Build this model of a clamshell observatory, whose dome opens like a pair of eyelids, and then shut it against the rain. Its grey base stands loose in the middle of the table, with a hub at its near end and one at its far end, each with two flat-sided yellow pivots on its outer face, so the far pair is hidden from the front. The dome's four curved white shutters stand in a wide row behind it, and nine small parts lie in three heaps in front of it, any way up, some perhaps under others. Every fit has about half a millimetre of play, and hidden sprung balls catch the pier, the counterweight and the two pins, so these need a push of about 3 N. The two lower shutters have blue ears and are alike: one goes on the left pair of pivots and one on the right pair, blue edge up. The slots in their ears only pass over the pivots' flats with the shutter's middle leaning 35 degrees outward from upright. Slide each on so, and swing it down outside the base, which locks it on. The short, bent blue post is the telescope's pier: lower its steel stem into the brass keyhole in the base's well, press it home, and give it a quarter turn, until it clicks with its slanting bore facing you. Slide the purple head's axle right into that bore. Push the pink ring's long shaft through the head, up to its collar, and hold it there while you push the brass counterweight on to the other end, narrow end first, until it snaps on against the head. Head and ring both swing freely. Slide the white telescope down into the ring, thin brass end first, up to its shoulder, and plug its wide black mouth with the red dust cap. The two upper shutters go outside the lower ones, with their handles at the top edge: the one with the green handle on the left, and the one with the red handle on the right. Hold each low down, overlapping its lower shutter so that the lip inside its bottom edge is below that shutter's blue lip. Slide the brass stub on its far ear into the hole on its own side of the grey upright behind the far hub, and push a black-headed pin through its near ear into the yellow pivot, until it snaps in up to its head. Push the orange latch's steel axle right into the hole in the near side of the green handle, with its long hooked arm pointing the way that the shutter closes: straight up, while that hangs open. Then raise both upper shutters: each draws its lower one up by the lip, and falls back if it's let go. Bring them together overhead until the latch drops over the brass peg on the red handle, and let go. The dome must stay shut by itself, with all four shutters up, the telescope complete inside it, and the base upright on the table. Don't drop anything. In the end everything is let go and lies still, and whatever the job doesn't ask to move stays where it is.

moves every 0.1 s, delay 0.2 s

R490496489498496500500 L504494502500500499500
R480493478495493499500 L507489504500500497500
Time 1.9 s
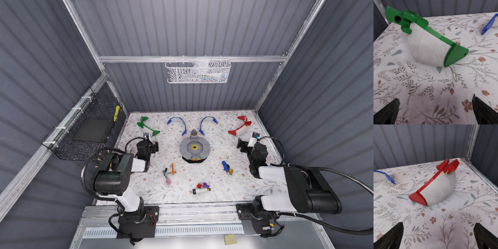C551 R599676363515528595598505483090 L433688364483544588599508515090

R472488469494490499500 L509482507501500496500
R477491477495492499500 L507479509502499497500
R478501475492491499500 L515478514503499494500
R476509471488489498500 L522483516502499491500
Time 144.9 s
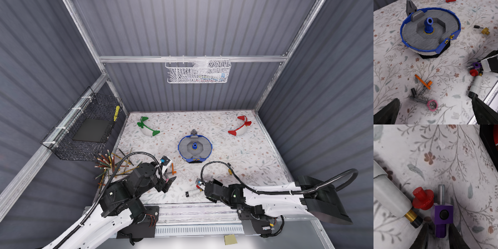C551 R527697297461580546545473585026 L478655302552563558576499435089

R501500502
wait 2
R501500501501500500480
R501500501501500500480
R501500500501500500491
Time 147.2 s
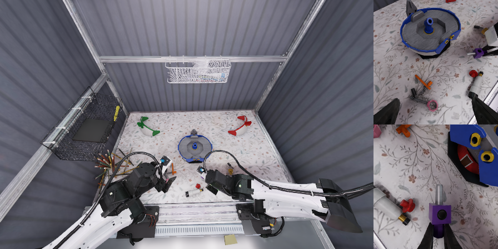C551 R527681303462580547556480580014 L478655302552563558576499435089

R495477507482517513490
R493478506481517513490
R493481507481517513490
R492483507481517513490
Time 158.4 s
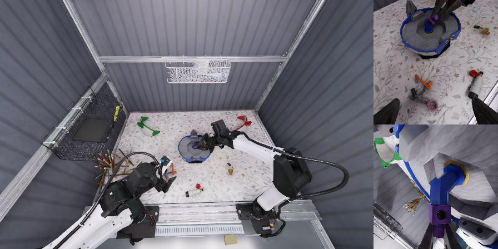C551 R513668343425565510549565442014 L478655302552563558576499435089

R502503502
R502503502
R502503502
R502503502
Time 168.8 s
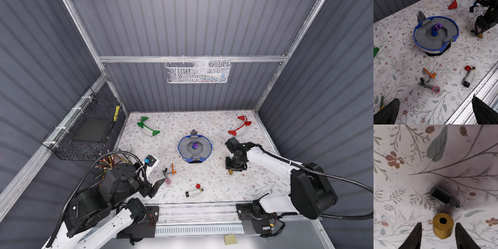C551 R567694319499600504599502486042 L468637294550563560578499437090

R505512493497501498500
R505509493497501498500
R505508493497500498500
R506508492496500497500
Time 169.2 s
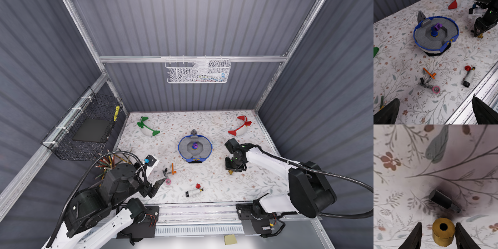C551 R567696319499600505599502486042 L468637294550563560578499437090

R506508491496500497500
R506507491496501497500
R506507491496501498500
R506507491496501498500
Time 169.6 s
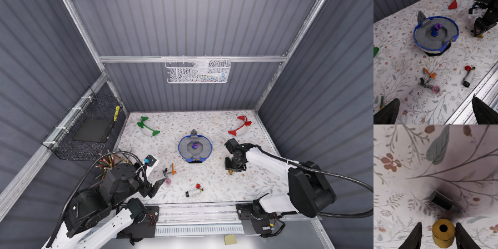C551 R567697320499600505599502486042 L468637294550563560578499437090

R506507492496500498500
R506507491496500497500
R505507491496500497500
R505507491496500497500
R505507491496500498500
R505506491496500498500
R505506491496500498500
R505506491496500498500
R505506491497500498500
R505506491496500498500
R505506491496500498500
R505506491496500498500
R505506491496500497500
R505506491496500498500
R505506491497500498500
R505506491497500498500
R505505492497500498500
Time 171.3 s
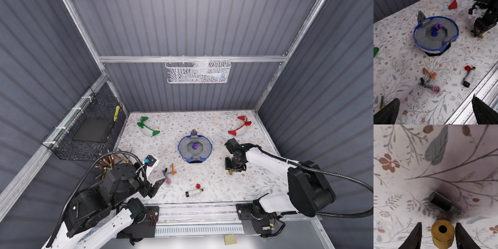C551 R567697320499600504599502485042 L468637294550563560578499437090

R504504494498500498500
R504503495
R504503495498500498500
R505504493497500497500
R506505492496500497500
R506505492496500497500
R505505492496500497500
R505504493497500498500
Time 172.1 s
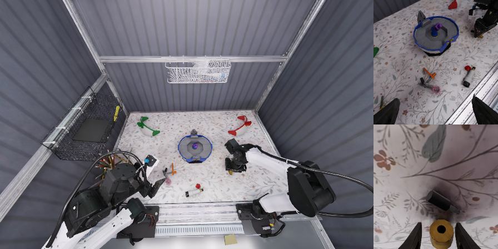C551 R568698319499600503599501485043 L468637294550563560578499437090

R504503494498500498500
R503503494
R503502495
R503502495
R503502495
R503502495
R503502495
R503502495
R503502495
R504502495
R503502496
R503502497
R503502497
R503502498
R503502498
R502502498
R502502498
R502502498
R503502498
R502502498
R502501498
R502501498
R502501498
R502501498
R502501498
R501501498
R501501498
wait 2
R500501499500500501473
R500501499500500501473
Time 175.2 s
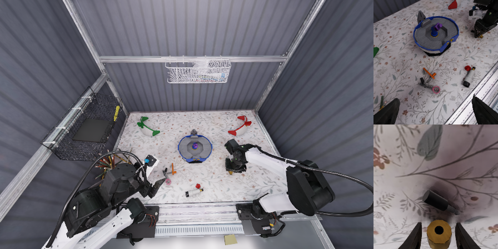C551 R569698318501600502599500485043 L468637294550563560578499437090

R500500500500500501485
R500500499500500501488
R499500499500500501488
R499500499500500501488
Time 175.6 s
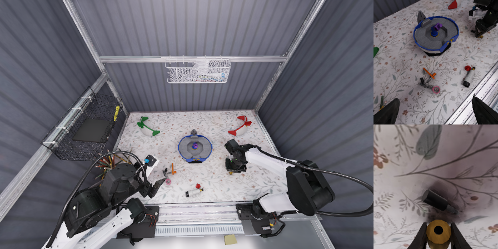C551 R569698318501600502599500485029 L468637294550563560578499437090

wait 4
R500491499 L492500513499495503500
R500482499 L485500527498490507500
R500480500 L485499527499490507500
R496473503502498501490 L487495528499495507500
R493469507503497501490 L487491529501497506500
R492470508503496501490 L485488530502496505500
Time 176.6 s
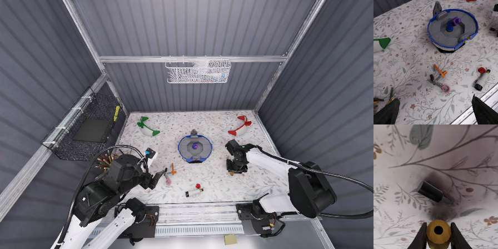C551 R570696316502600499599498485029 L464640302537569562585502447090

R487471506503492502490 L486490532501499505500
R483472502502488501490 L486490534500501505500
R482474502502487501490 L485489533501500505500
R479474503503484502490 L486489534501503504500
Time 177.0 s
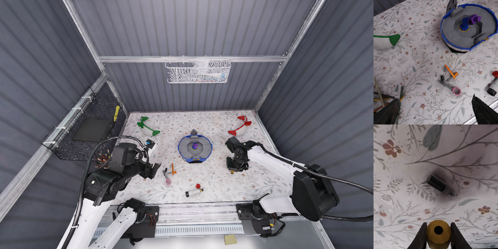C551 R568690316502600500599498489029 L458640312528574561589505454090

R478476502503482502490 L485489534501505504500
R479478502503483502490 L485487532502505503500
R477479502503482502490 L486488534502507503500
R476480501502481502490 L486489534501508503500
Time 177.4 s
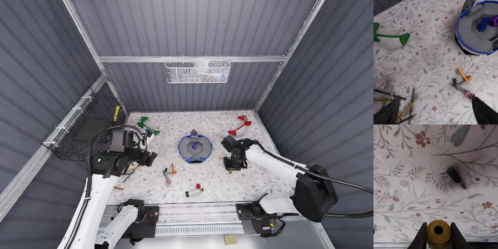C551 R562685316501600501600499504029 L452640324522578558589507456090

R476481502502482501490 L486487531501508502500
R472482501501480501490 L493487519502507501500
R469482500501478501490 L499490506503506500500
R466482499502475501490 L502490497503504500500
